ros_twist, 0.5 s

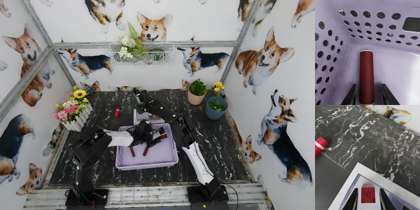R 528 56 80, 56 37 -74, 56 -83 1, 32. L 313 -63 20, 28 -65 -70, -95 -29 -11, 36. Camera -129 -44 889, 64 -2 -77, -3 -100 0

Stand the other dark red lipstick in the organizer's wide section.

right_twist: {linear: {x: 0.000, y: 0.000, z: 0.000}, angular: {x: 0.00, y: 0.00, z: 0.00}}
right_gripper: {position: 0.031}
left_twist: {linear: {x: 0.001, y: 0.001, z: 0.000}, angular: {x: 0.00, y: 0.00, z: 0.00}}
left_gripper: {position: 0.036}
